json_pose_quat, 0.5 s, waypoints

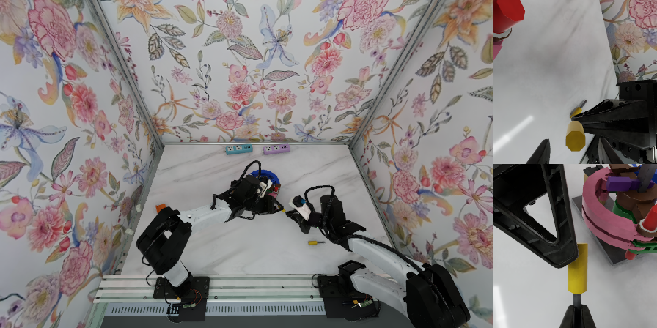R 240 -111 115, 44 75 -50, 86 -50 0, 5. L 255 -60 142, 11 -85 -52, -29 -53 80, 36. Camera -128 70 892, 63 -1 -77, -1 -100 0
{"right": {"position": [0.240, -0.111, 0.115], "rotation": [0.248, -0.751, -0.433, -0.433], "gripper": 0.005}, "left": {"position": [0.255, -0.060, 0.142], "rotation": [0.475, 0.866, -0.104, 0.119], "gripper": 0.036}}

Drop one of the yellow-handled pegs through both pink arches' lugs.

{"right": {"position": [0.240, -0.111, 0.116], "rotation": [0.248, -0.750, -0.433, -0.433], "gripper": 0.000}, "left": {"position": [0.260, -0.075, 0.135], "rotation": [0.477, 0.864, -0.101, 0.124], "gripper": 0.035}}
